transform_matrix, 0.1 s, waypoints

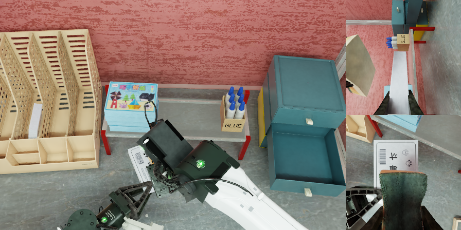R 301 -15 242, 42 17 -89, 41 -91 2, 47. L 296 35 170, 71 -70 -1, 0 1 -100, 23. Camera -22 -14 925, 58 -1 -82, 2 -100 2
right matrix: 0.809 0.412 0.419 0.301 0.375 -0.911 0.171 -0.015 0.452 0.019 -0.892 0.242; gripper: 0.047
left matrix: -0.704 -0.004 0.710 0.296 -0.710 0.009 -0.704 0.035 -0.004 -1.000 -0.009 0.170; gripper: 0.023

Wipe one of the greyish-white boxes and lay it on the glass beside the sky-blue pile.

right matrix: 0.804 0.401 0.439 0.304 0.374 -0.915 0.150 -0.015 0.462 0.044 -0.886 0.240; gripper: 0.042
left matrix: -0.700 0.010 0.714 0.296 -0.714 -0.008 -0.700 0.038 -0.001 -1.000 0.013 0.176; gripper: 0.000
